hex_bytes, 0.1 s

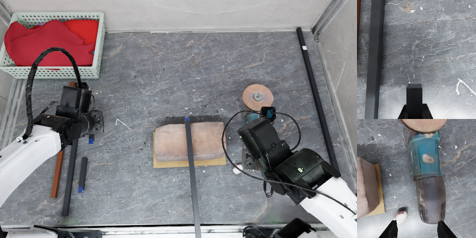R 216 635 169, 15 87 47, 99 -12 -10, 44. L -274 722 281, -8 90 42, 99 4 10, 14. Camera 781, 0 93 37, 100 0 0

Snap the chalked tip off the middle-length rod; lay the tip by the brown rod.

89493D8657EC7E680B85779D7A18658067F4801FFF
